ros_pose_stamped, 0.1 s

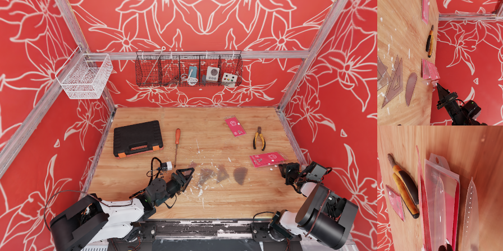R 277 -406 50, 79 12 -59, -58 -11 -80, 1. L 203 54 130, 64 -75 -16, 8 -14 99, 59. Camera -133 58 875, 64 0 -77, 0 -100 -1
right_pose: {position: {x: 0.2772, y: -0.4065, z: 0.0501}, orientation: {x: -0.682, y: 0.576, z: -0.296, w: 0.339}}
right_gripper: {position: 0.0007}
left_pose: {position: {x: 0.2030, y: 0.0538, z: 0.1298}, orientation: {x: 0.718, y: 0.251, z: 0.233, w: 0.606}}
left_gripper: {position: 0.0591}

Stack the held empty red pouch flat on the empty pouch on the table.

right_pose: {position: {x: 0.2736, y: -0.4015, z: 0.0458}, orientation: {x: -0.682, y: 0.579, z: -0.285, w: 0.345}}
right_gripper: {position: 0.0000}
left_pose: {position: {x: 0.2032, y: 0.0531, z: 0.1314}, orientation: {x: 0.717, y: 0.250, z: 0.233, w: 0.608}}
left_gripper: {position: 0.0597}
